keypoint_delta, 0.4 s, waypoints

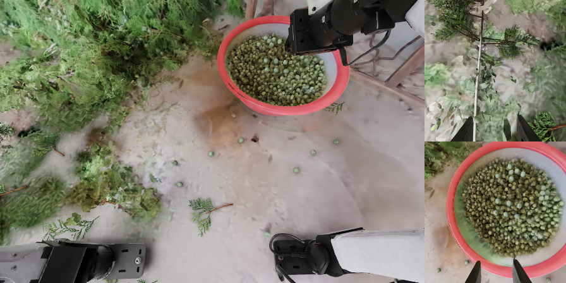R 173 303 353, -10 83 55, 98 0 18, 29. L -692 453 117, -2 78 62, 99 -8 13, 43. Camera 567, 0 91 41, 100 0 0

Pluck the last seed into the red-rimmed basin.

R500500500496500498505500500 L500476497496501502486494503
